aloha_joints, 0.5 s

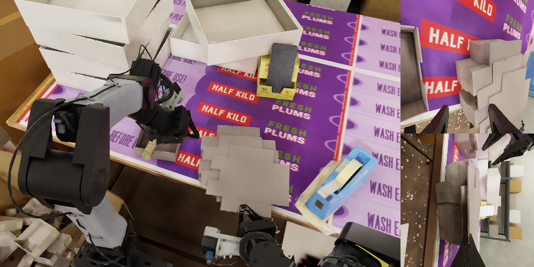R joints 71 95 3 75 37 -74, 189 13 78, 81 52 -25, 26 7 96, 1. L joints 11 88 54 -41 34 -8, 315 197 98, 32 -51 -80, 16 -81 57, 48. Camera -118 1 764, 55 21 -81, 35 -94 0
[0.196, 1.537, 0.945, -0.720, 0.590, -0.142, 0.52, 1.242, 1.664, 0.046, 1.304, 0.648, -1.293, 0.01]

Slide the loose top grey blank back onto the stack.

[0.174, 1.555, 0.769, -0.484, 0.758, -0.306, 0.53, 1.242, 1.664, 0.046, 1.304, 0.648, -1.293, 0.00]
